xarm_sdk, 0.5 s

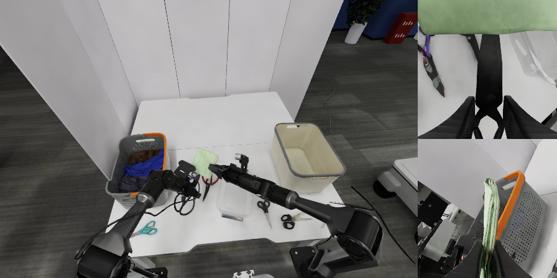R 332 40 320, 60 78 -16, 40 -47 -79, 7. L 298 139 222, 30 -34 -89, -63 -77 9, 26. Camera -94 70 936, 69 -3 -73, -7 -100 -3
right.set_servo_cartesian([332.2, 40.0, 319.8, -101.2, -36.7, -30.6])
right.set_gripper_position(62)
left.set_servo_cartesian([297.7, 139.2, 222.0, 174.3, -26.5, -36.5])
left.set_gripper_position(218)

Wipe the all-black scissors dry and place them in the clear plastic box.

right.set_servo_cartesian([323.3, 46.3, 314.0, -100.3, -37.4, -30.8])
right.set_gripper_position(0)
left.set_servo_cartesian([299.8, 136.5, 233.6, 174.1, -28.3, -36.4])
left.set_gripper_position(0)
